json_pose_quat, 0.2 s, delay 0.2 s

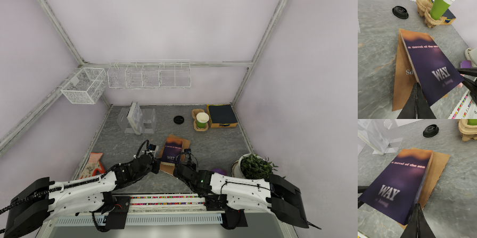R 188 -78 92, 70 29 -65, 16 -95 -26, 0. L 207 44 95, 59 -53 -61, -42 -84 33, 0. Camera -50 -64 793, 63 0 -78, -1 -100 -1
{"right": {"position": [0.188, -0.078, 0.092], "rotation": [0.153, -0.909, -0.020, -0.388], "gripper": 0.000}, "left": {"position": [0.207, 0.044, 0.095], "rotation": [0.244, 0.887, -0.135, 0.367], "gripper": 0.000}}

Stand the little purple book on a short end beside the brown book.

{"right": {"position": [0.196, -0.048, 0.170], "rotation": [0.243, -0.887, -0.012, -0.393]}, "left": {"position": [0.206, 0.014, 0.176], "rotation": [0.325, 0.854, -0.165, 0.371]}}
